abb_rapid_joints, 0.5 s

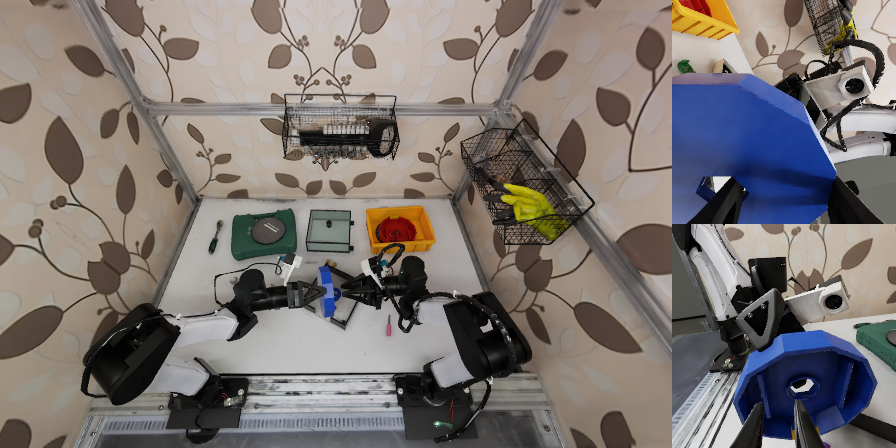R joints 17 86 22 60 -77 7, 215 -67 184, -8 100 -1, 98 8 -18, 24. L joints -37 81 22 52 44 -59, 213 3 183, 17 -98 -8, -41 -14 90, 60. Camera -121 -35 885, 63 -1 -78, -1 -100 0
T_ROB_R: MoveAbsJ [16.7,86.1,22.5,60.5,-77.4,6.8], vmax, fine, tool0;
T_ROB_R: g_MoveTo 24.0;
T_ROB_L: MoveAbsJ [-37.0,81.2,21.9,52.2,43.9,-58.9], vmax, fine, tool0;
T_ROB_L: g_MoveTo 59.7;

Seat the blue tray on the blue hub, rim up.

T_ROB_R: MoveAbsJ [15.3,90.9,17.8,76.0,-82.2,4.8], vmax, fine, tool0;
T_ROB_L: MoveAbsJ [-37.0,81.7,21.3,59.6,45.5,-59.2], vmax, fine, tool0;
T_ROB_L: g_MoveTo 49.4;
